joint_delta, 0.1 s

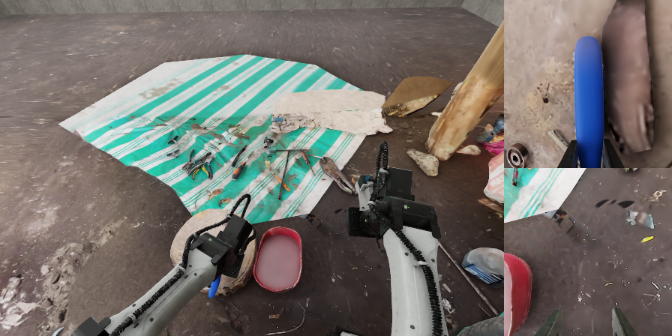R joints -21 69 74 -68 -6 -11, 264 -282 234, 45 -6 -89, -14 -99 -1, 40. L joints -34 77 53 -52 -18 -11, 247 93 109, 36 12 -93, -32 -92 -24, 20. Camera -41 4 813, 68 -3 -73, -7 -100 -3

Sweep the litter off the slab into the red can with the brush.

R500500500500500500499 L351550555398469323480
